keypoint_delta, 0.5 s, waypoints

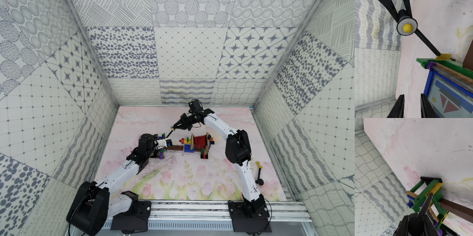R -6 768 544, -79 61 5, 51 71 -48, 17. L -125 753 449, 20 49 85, 16 84 -52, 22. Camera 906, 0 78 62, 100 0 0

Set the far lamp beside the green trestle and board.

R502504499507510492489486509 L500500500500500500500500500
